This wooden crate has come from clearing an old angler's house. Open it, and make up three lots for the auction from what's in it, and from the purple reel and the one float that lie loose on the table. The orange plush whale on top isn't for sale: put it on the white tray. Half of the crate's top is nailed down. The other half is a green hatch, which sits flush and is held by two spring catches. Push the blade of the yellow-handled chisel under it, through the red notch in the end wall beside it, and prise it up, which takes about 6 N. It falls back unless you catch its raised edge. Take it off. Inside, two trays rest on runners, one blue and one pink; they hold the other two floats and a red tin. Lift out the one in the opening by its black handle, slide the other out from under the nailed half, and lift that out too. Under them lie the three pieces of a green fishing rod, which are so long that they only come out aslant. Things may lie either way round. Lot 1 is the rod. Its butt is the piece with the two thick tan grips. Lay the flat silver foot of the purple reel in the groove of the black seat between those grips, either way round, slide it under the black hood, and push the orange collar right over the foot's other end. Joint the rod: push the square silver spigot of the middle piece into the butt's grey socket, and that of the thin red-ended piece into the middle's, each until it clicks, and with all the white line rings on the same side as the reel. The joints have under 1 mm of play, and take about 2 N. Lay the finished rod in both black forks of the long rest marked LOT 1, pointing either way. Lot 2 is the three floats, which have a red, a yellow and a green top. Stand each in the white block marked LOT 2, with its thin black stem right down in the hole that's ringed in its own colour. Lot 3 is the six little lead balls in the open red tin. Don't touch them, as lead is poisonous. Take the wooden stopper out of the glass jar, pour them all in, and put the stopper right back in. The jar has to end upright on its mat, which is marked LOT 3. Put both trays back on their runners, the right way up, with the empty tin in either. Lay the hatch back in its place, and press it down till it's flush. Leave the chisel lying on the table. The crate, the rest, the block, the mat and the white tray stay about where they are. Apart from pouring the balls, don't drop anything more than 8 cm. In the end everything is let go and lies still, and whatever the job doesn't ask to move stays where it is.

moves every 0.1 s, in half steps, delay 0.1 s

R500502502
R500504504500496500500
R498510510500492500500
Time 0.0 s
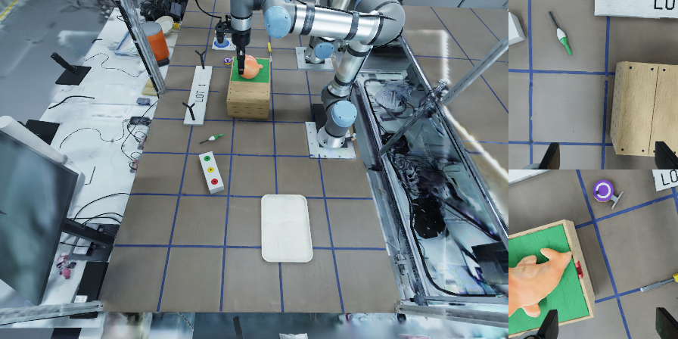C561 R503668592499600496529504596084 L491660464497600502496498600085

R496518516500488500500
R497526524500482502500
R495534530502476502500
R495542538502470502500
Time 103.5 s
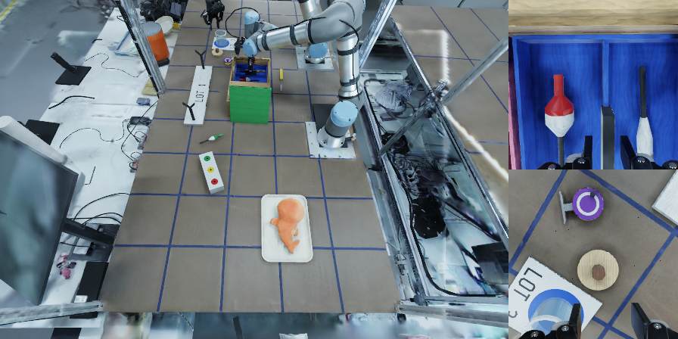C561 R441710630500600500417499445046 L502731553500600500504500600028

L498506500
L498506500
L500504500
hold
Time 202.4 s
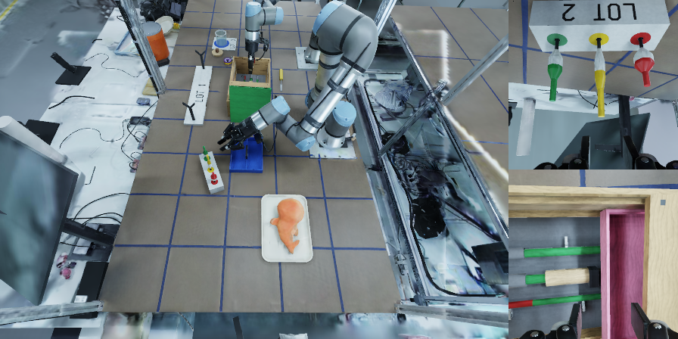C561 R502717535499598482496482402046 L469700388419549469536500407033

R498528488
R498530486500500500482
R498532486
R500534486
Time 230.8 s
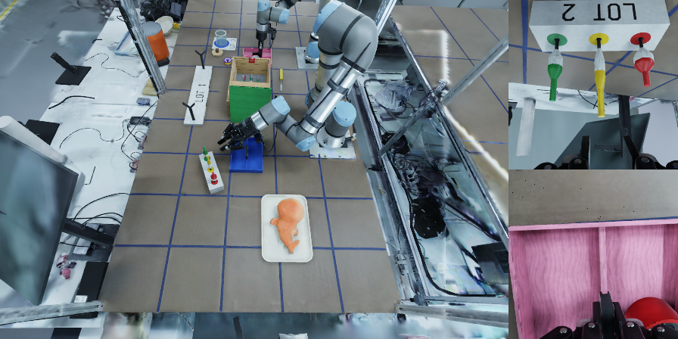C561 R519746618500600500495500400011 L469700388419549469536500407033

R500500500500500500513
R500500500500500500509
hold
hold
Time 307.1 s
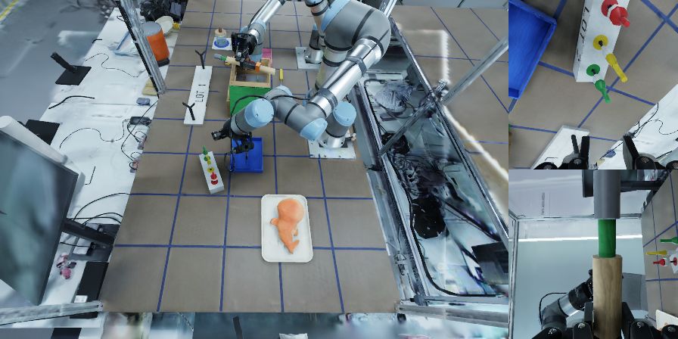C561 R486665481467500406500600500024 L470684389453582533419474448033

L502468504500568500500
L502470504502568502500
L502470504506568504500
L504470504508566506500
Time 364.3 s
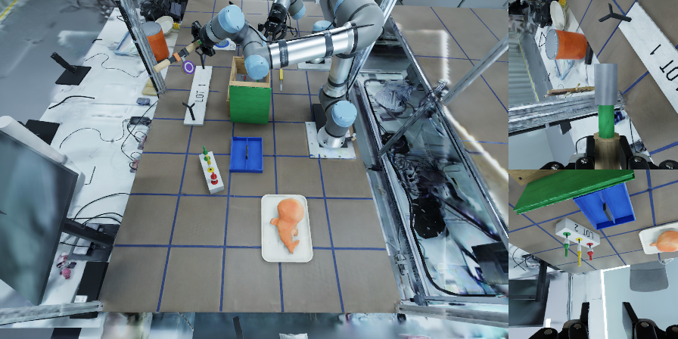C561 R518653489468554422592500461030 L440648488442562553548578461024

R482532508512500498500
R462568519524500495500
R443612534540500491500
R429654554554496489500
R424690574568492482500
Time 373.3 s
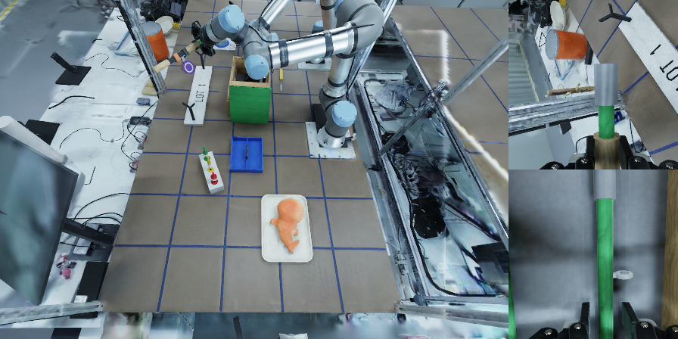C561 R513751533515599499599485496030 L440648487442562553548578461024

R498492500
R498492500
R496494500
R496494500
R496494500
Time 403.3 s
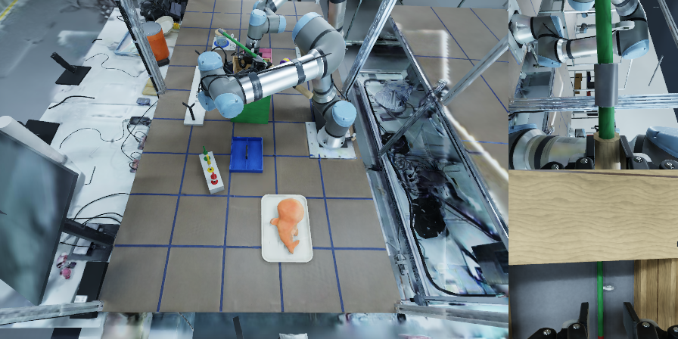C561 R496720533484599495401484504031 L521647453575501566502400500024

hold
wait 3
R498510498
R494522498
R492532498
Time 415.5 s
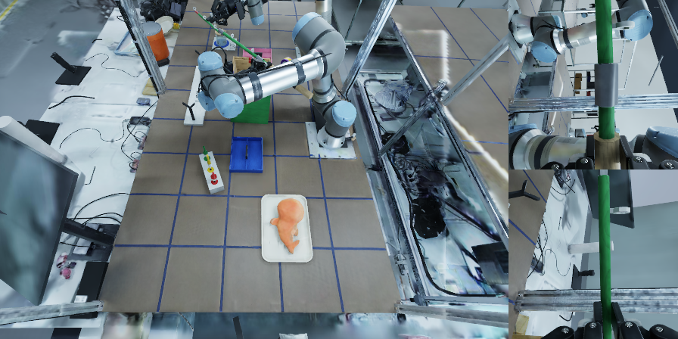C561 R445657553424523440477403493009 L521647453575501566502400500024

R450454483483478536491
R468470489489486524491
R484484494494492514491
R492492498498496506491
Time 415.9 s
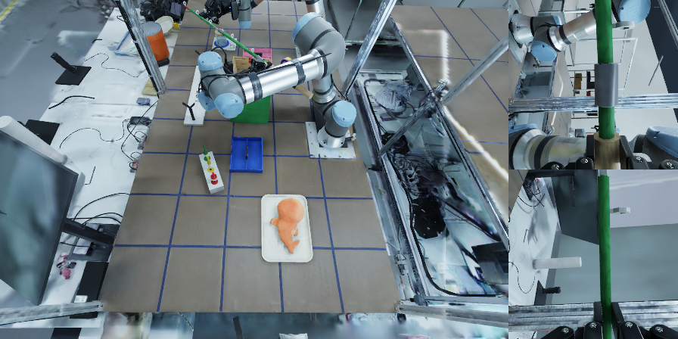C561 R438652550428506431493400499009 L521647453575501566502400500024

R496496500
hold
hold
hold
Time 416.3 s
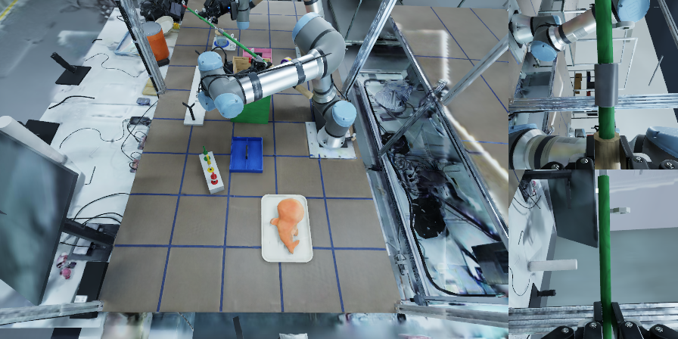C561 R437651550428504430495400499009 L521647453575501566502400500024

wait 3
R502498498
R504498496
R506496494
R506494492
R508494492500502500491
R508494492
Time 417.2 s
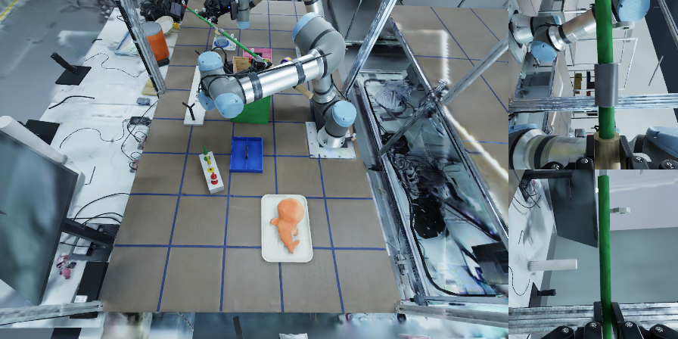C561 R437651550428504430495400499009 L521647453575501566502400500024

R508494492
R506496492
R506496492
R506498492
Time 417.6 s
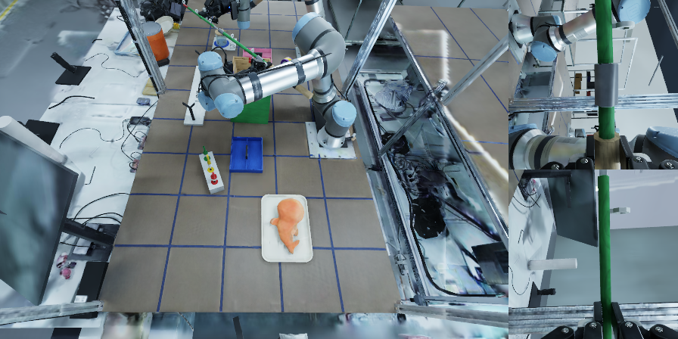C561 R438650549428504431495400499009 L521647453575501566502400500024

R508498492
R506498492
R508498492
R508498492
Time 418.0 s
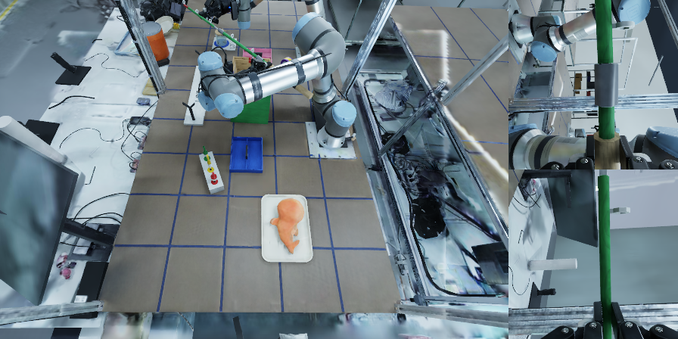C561 R438650549428504431495400499009 L521647453575501566502400500024

R508498492
R506498494
R506498494
R504498496
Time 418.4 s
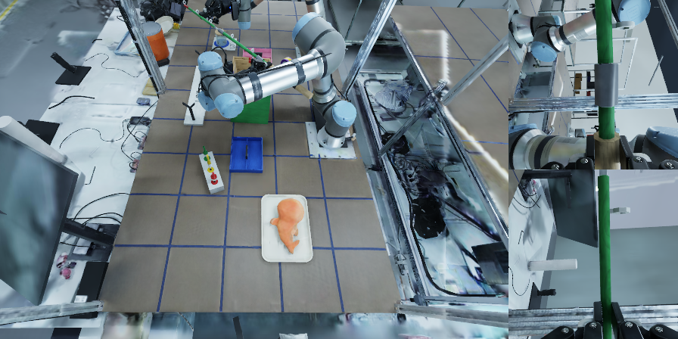C561 R439650548428504431495400499009 L521647453575501566502400500024

R504498496
R502498498
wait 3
R500498498
R502498498500500502491
R502498496
R502498496
R504500494
R504500494
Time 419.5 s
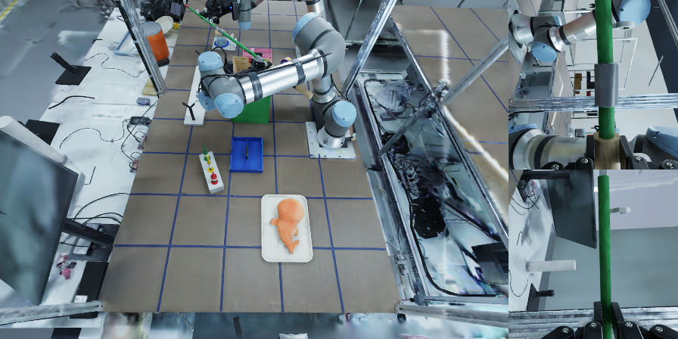C561 R439649547428503431496400499009 L521647453575501566502400500024

R504502494
R504502494
R504500496
R504500496
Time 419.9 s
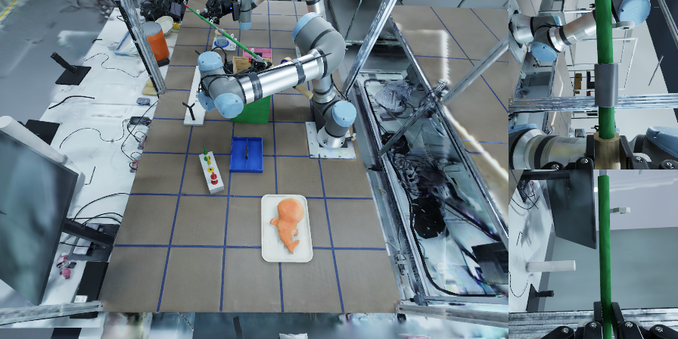C561 R440649546428503431496400499009 L521647453575501566502400500024

R504500496
R504500496
R504500496
R504500496
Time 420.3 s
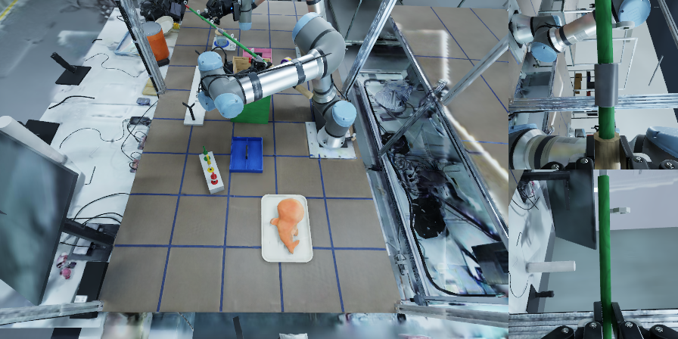C561 R440649546428503431496400499009 L521647453575501566502400500024

R504500496
R504500496
hold
R502500498
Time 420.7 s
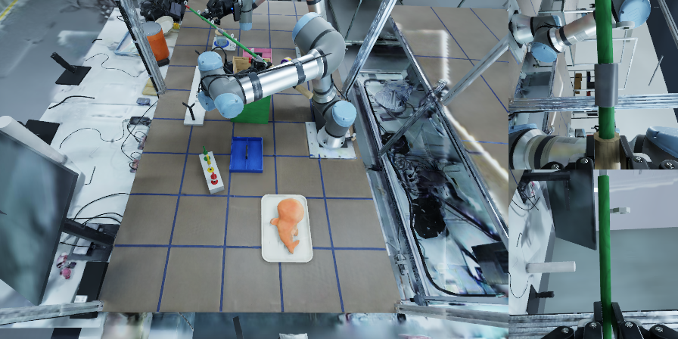C561 R441649545428503431496400499009 L521647453575501566502400500024

R502500498
R502500498
R502500496
hold
R502502498
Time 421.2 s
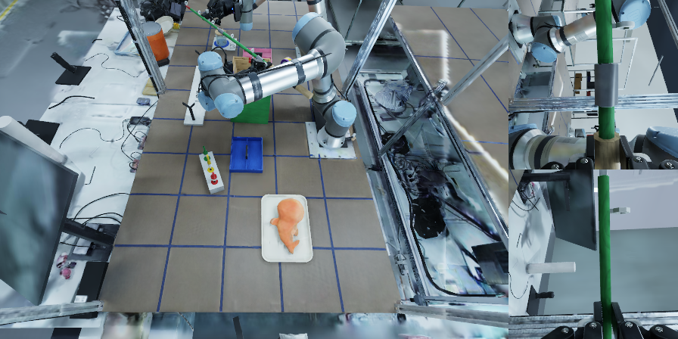C561 R442649544428503431496400499009 L521647453575501566502400500024

R502502498
hold
R502500498
R502500498
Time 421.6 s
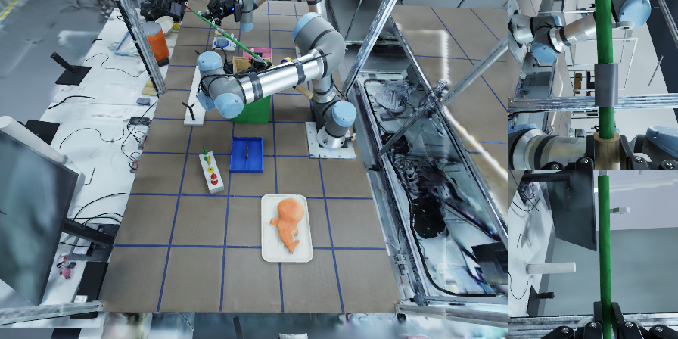C561 R442649544428503431496400499009 L521647453575501566502400500024

R502500496
R502500496
hold
R502500498
R502500498
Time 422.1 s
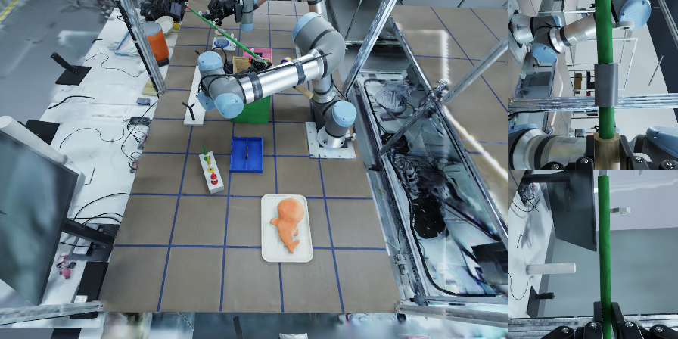C561 R443649543428503431496400499009 L521647453575501566502400500024

hold
R502500498
R502500498
R504500496
R504500496
hold
R502500498
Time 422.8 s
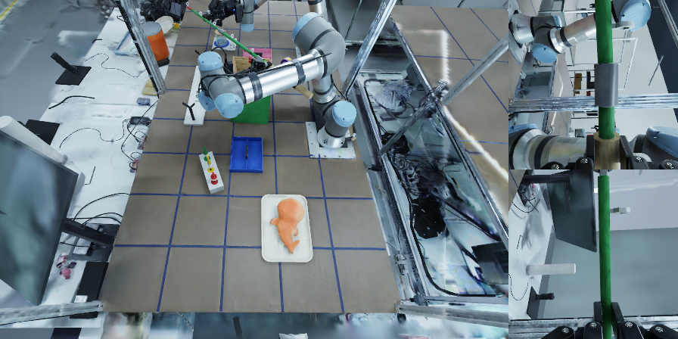C561 R444649542428503431496400499009 L521647453575501566502400500024

R502500498
hold
R502500498
R502500496
R502500496
R502500496
R504500496
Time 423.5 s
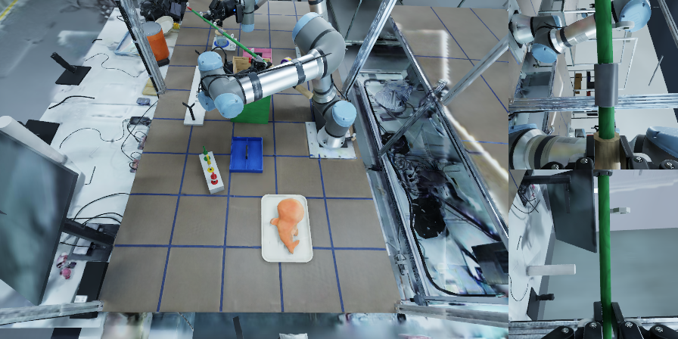C561 R444649541428503431496400499009 L521647453575501566502400500024

hold
hold
hold
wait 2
R500500500500500500523
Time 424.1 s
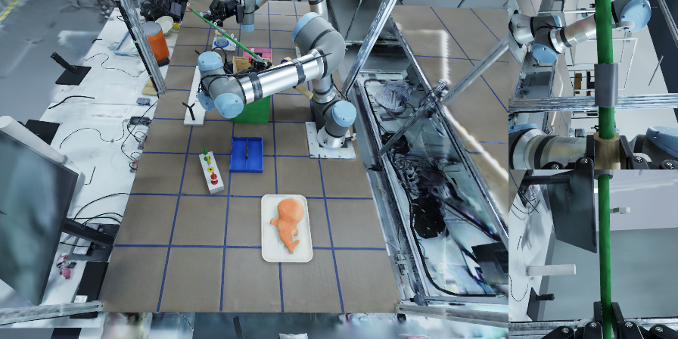C561 R445649541428503431496400499009 L521647453575501566502400500024

R500500500500500500523
R500500500500500500523
R500500500500500500523
R498500500500500500517
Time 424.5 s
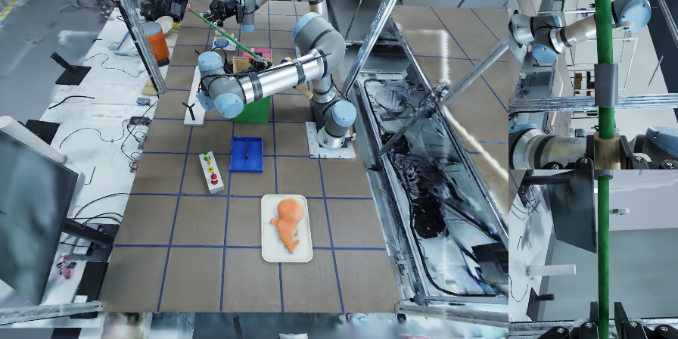C561 R445649541428503431496400499022 L521647453575501566502400500024

hold
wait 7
R510502510
R518500518
R527500525
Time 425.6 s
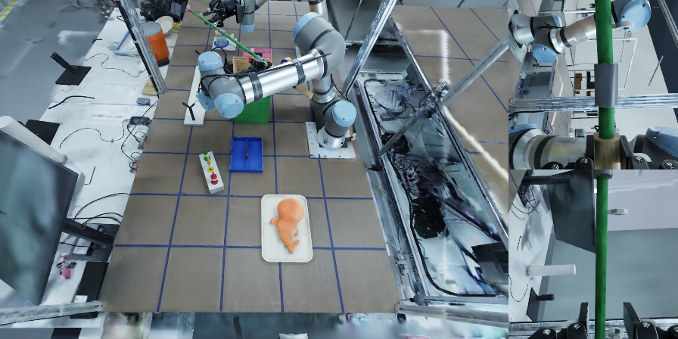C561 R445649541428503431496400499032 L521647453575501566502400500024

R533496531
R537496533
R529496527
R531494527
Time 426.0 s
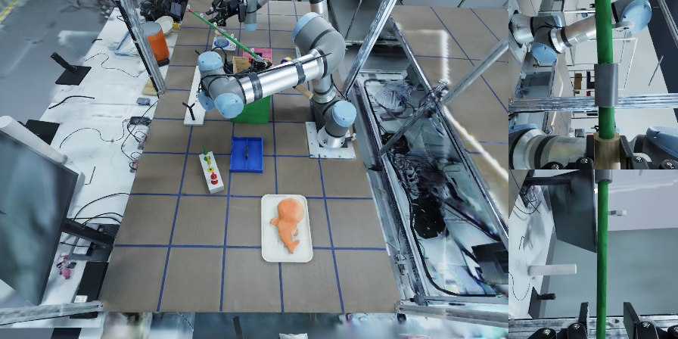C561 R448650544428504431496400499032 L521647453575501566502400500024

R531494527
R533492529
R533492531
R539480535
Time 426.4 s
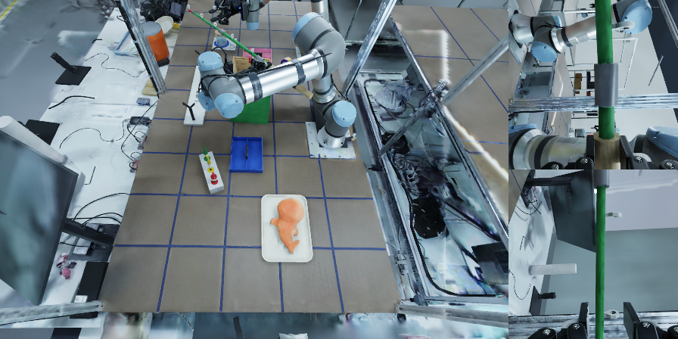C561 R451649547428503431496400499032 L521647453575501566502400500024

R543468539
R535446533
R527426523
R516436516
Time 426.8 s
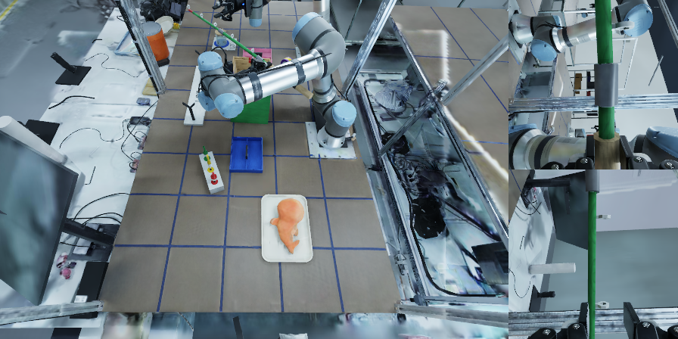C561 R456646552428503431496400499032 L521647453575501566502400500024

R510452508
R506470504
R504482502
R502490502
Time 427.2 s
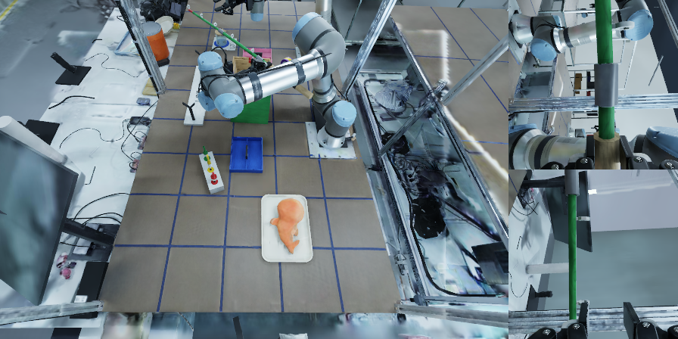C561 R457640553428504431496400499032 L521647453575501566502400500024

R502494502
R502496502
hold
hold
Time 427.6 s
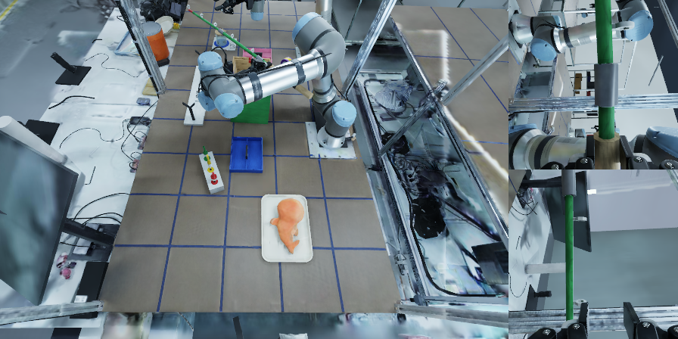C561 R457639553428503431496400499032 L521647453575501566502400500024

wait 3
R498504502
R494510508504504500500
R486520518508506498500
R479536533516512496500
R471550547522516493500
